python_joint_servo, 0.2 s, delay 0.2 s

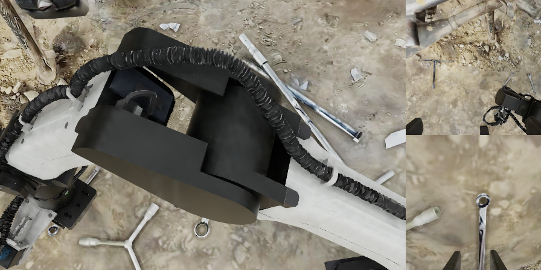R joints 66 154 106 -36 -3 -76, 196 172 58, 0 12 -99, 62 78 9, 27. L joints 12 76 98 -84 6 12, 272 321 509, 47 -1 -88, -3 -100 0, 94. Camera 0 -5 698, 42 -9 -90, -15 -99 3
right.servo_j([1.148, 2.680, 1.850, -0.629, -0.049, -1.331])
right.gripper.move(0.027)
left.servo_j([0.217, 1.331, 1.703, -1.462, 0.108, 0.214])
left.gripper.move(0.094)

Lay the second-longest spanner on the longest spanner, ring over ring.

right.servo_j([1.099, 2.868, 2.143, -0.846, 0.002, -1.386])
right.gripper.move(0.028)
